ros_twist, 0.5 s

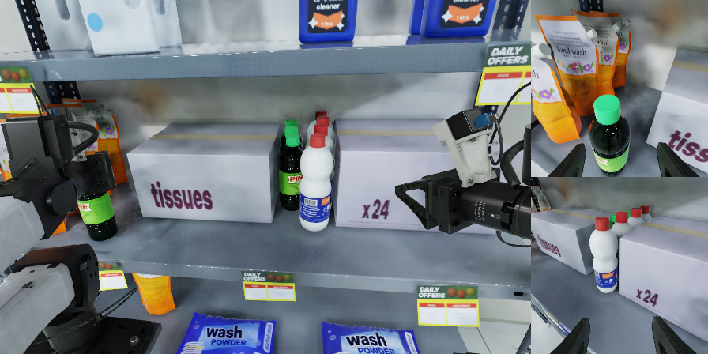R 190 -174 185, 81 54 -22, 56 -83 1, 56. L 221 410 186, 86 46 -22, 47 -88 1, 64. Camera -250 -13 410, 89 15 -43, 14 -99 -4

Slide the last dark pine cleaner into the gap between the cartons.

right_twist: {linear: {x: 0.000, y: 0.000, z: 0.000}, angular: {x: 0.00, y: 0.00, z: 0.00}}
right_gripper: {position: 0.057}
left_twist: {linear: {x: -0.013, y: 0.028, z: -0.001}, angular: {x: 0.01, y: -0.02, z: 0.08}}
left_gripper: {position: 0.064}
